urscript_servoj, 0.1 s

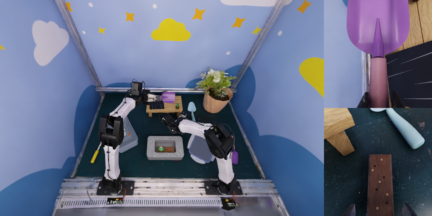R joints 43 118 81 -38 39 68, 387 -90 51, 58 -34 -74, -51 -86 0, 51. L joints -12 121 102 -18 28 86, 551 104 181, 58 -60 -55, -65 6 -76, 23. Camera -121 65 880, 63 -2 -78, -1 -100 2
servoj([0.7521, 2.0665, 1.4149, -0.6567, 0.6893, 1.1855]) # right
rq_move(115) # right
servoj([-0.2088, 2.1134, 1.7736, -0.3122, 0.4884, 1.5068]) # left
rq_move(191) # left

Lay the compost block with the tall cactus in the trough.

servoj([0.7520, 2.0786, 1.3888, -0.6221, 0.6833, 1.1812]) # right
rq_move(112) # right
rq_move(221) # left
